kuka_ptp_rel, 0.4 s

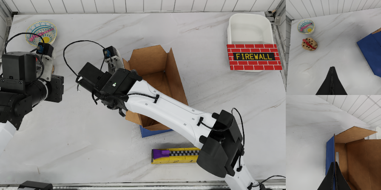R joints 58 126 119 -67 39 35, 349 47 158, 65 -16 -74, 17 -92 35, 4. L joints -7 68 61 -43 2 2, 324 257 199, 62 -12 -77, -18 -98 1, 0. Camera -7 6 846, 40 0 -91, -1 -100 0

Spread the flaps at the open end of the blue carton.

R: PTP_REL {A1 -2.33, A2 -7.22, A3 -11.07, A4 10.63, A5 -7.19, A6 0.96}
R: GRIP(0.0)
